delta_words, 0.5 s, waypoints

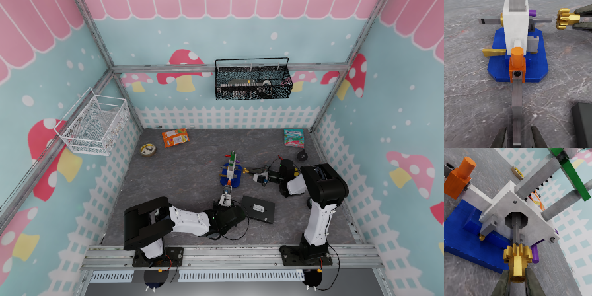R 147 803 492, -92 18 35, 12 -72 68, 16. L 25 815 353, 16 50 85, 98 0 -18, 22. Camera 876, 0 78 63, 100 0 0

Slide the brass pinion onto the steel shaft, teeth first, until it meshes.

R left 7 down 1 away 1 tipaway 2 ccw 1 tipright 1 close 15 L right 0
